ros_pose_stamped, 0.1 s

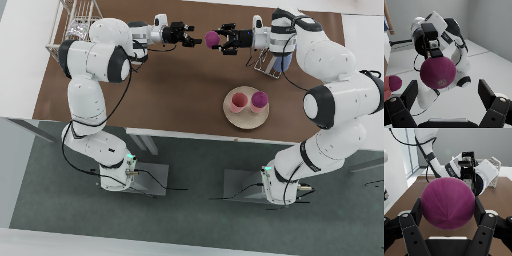R 478 -18 272, -9 99 -6, 100 9 0, 70. L 499 47 268, -23 -90 37, -2 39 92, 87. Camera -217 21 1193, 31 2 -95, 8 -100 1
right_pose: {position: {x: 0.4779, y: -0.0177, z: 0.2724}, orientation: {x: -0.491, y: -0.539, z: -0.463, w: 0.504}}
right_gripper: {position: 0.0698}
left_pose: {position: {x: 0.4987, y: 0.0474, z: 0.2680}, orientation: {x: 0.550, y: -0.103, z: -0.054, w: 0.827}}
left_gripper: {position: 0.0870}

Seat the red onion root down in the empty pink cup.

right_pose: {position: {x: 0.4373, y: -0.0472, z: 0.2580}, orientation: {x: -0.559, y: -0.605, z: -0.385, w: 0.416}}
right_gripper: {position: 0.0297}
left_pose: {position: {x: 0.4762, y: 0.0914, z: 0.2796}, orientation: {x: 0.544, y: -0.109, z: -0.055, w: 0.830}}
left_gripper: {position: 0.0876}
